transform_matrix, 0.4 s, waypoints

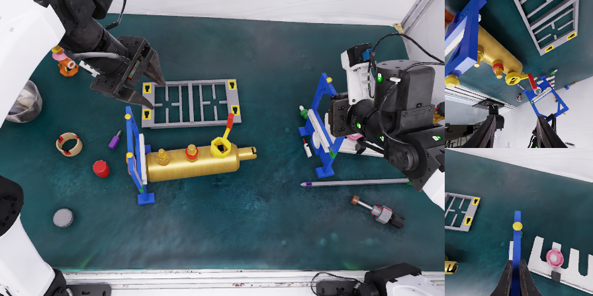R 347 -232 203, 76 13 -64, 19 -98 2, 9. L 337 116 236, 0 -51 -86, 87 -42 25, 42. Camera -14 21 724, 44 -5 -90, -2 -100 5
right matrix: 0.627 0.187 0.756 0.347 0.138 -0.982 0.129 -0.232 0.767 0.023 -0.642 0.203; gripper: 0.009
left matrix: 0.494 0.869 0.003 0.337 0.750 -0.425 -0.507 0.116 -0.439 0.253 -0.862 0.236; gripper: 0.042

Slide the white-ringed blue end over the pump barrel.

right matrix: 0.487 0.140 0.862 0.324 0.068 -0.990 0.123 -0.165 0.871 -0.001 -0.491 0.215; gripper: 0.000
left matrix: 0.664 0.745 -0.069 0.333 0.685 -0.642 -0.345 0.077 -0.301 0.182 -0.936 0.196; gripper: 0.043
